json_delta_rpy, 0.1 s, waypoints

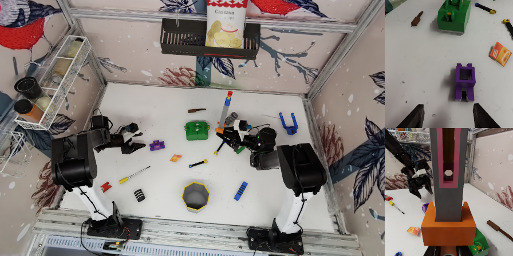R 379 -77 157, 27 96 1, 96 -27 0, 16. L 362 270 65, 38 -76 -53, -91 -41 -7, 54. Camera -92 14 935, 53 3 -85, 8 -100 1

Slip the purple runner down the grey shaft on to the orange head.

{"right": {"position": {"x": 0.9, "y": -0.1, "z": -0.4}, "rotation": {"roll": 0.0, "pitch": 0.0, "yaw": -0.2}, "grip": 0.00}, "left": {"position": {"x": -19.1, "y": -8.2, "z": -3.3}, "rotation": {"roll": -3.6, "pitch": 3.0, "yaw": -4.7}}}
